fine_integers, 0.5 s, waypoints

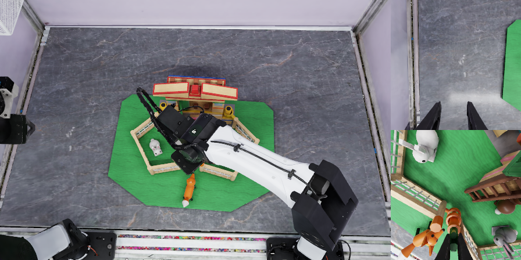R 230 3 95, 12 11 -99, 71 -70 1, 10. L 266 415 196, 41 0 -91, 0 -100 0, 32. Camera -1 -28 863, 38 3 -93, 3 -100 -2
22968,262,9483,-28392,-11878,-2328,1009,26618,41481,19618,30691,59,6586,3226

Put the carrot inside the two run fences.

22788,88,10439,-28467,-11813,-2206,2394,26625,41485,19623,30691,60,6583,3296
